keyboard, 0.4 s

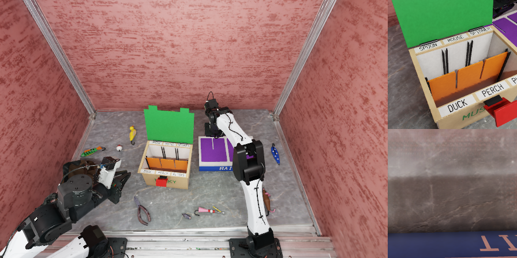R 109 806 623, 0 95 31, 100 -1 1, 35. L -231 621 302, 47 42 78, 86 0 -52, 11. Camera 892, 1 77 63, 100 -1 0

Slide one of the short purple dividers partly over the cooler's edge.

R> r1 s18 i1 x1
